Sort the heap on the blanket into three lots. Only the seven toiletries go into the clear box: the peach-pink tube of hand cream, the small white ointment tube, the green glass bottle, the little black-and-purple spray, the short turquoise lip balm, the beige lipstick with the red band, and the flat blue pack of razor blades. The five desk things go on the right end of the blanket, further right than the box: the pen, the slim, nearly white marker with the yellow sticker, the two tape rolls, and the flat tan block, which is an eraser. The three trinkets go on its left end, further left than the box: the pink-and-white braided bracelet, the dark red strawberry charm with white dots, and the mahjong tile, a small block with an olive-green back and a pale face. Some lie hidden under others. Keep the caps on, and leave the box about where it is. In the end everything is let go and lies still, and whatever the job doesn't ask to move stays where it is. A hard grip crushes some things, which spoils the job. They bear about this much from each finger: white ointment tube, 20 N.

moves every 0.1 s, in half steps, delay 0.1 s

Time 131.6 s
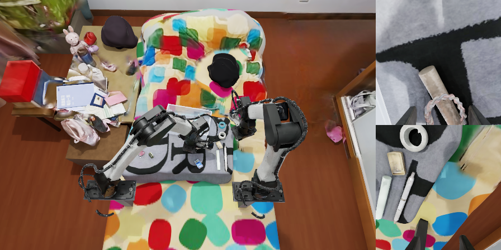C563 R564754364499600500591501541038 L507781363512599503477506403050

hold
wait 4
L500502498500498500460
L500502498500500500460
L500500498500500500466
L498502496500500500465
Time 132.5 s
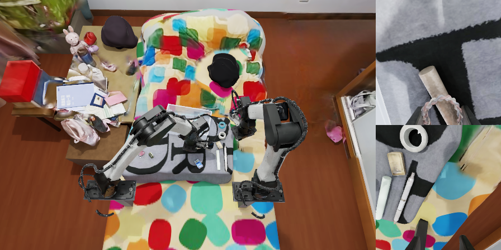C563 R564755364499600500591501541038 L507781363512599503478506403036

L498502496500500500465
L498502496
L496502496
L496502496
L496502496
L496502496
L496502496
L496500496
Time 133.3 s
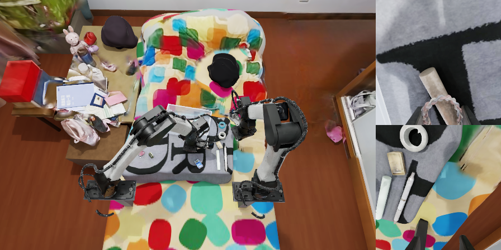C563 R564755364499600500591501541038 L507781363512599504478506403036

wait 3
L506468505502500498490
L517436513505500494490
L503408510504496496490
L489382507502492500490
L439370515500464504490
L392374525497438510490
